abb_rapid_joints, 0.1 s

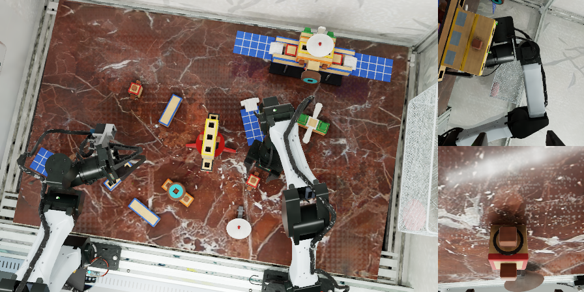R joints 19 128 102 -90 -17 33, 291 -148 66, -50 15 -86, -30 -95 1, 54. L joints 1 61 24 29 65 -102, 270 159 238, 44 -90 -5, 30 10 95, 39. Camera 126 -62 1361, 17 3 -98, 15 -99 0
T_ROB_R: MoveAbsJ [19.3,128.4,101.9,-89.9,-17.5,33.1], vmax, fine, tool0;
T_ROB_R: g_MoveTo 53.9;
T_ROB_L: MoveAbsJ [1.2,60.6,24.3,28.9,64.9,-102.1], vmax, fine, tool0;
T_ROB_L: g_MoveTo 38.9;

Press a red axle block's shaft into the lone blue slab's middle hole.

T_ROB_R: MoveAbsJ [20.7,127.6,95.3,-82.6,-18.1,35.0], vmax, fine, tool0;
T_ROB_R: g_MoveTo 54.5;
T_ROB_L: g_MoveTo 38.6;
